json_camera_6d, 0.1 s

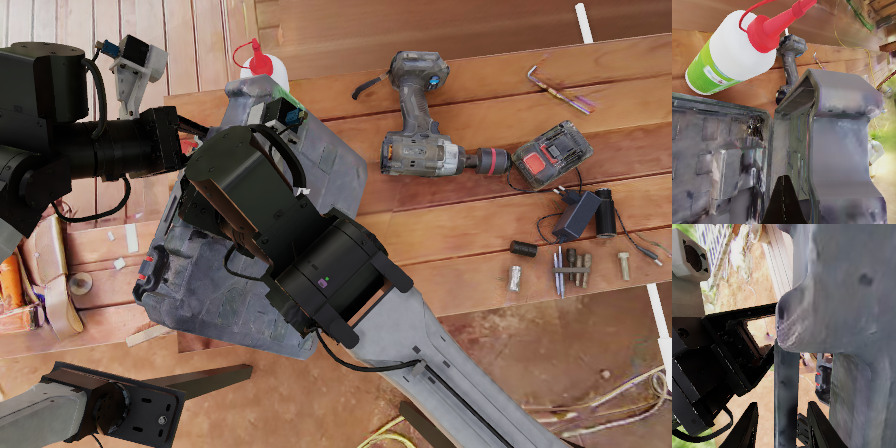R -147 -41 523, -62 -30 72, 63 35 69, 37. L -151 -103 575, 72 -19 67, 68 -2 -73, 0. Camera 769, 0 -25 -97
{"right": {"position": [-0.147, -0.041, 0.523], "rotation": [0.465, -0.885, 0.032, 0.628, 0.355, 0.693], "gripper": 0.037}, "left": {"position": [-0.151, -0.103, 0.575], "rotation": [-0.156, -0.981, -0.118, 0.680, -0.020, -0.733], "gripper": 0.000}}

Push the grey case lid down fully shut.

{"right": {"position": [-0.130, -0.031, 0.506], "rotation": [0.464, -0.885, 0.035, 0.631, 0.357, 0.689], "gripper": 0.037}, "left": {"position": [-0.164, -0.106, 0.584], "rotation": [-0.110, -0.988, -0.112, 0.672, 0.009, -0.741], "gripper": 0.000}}
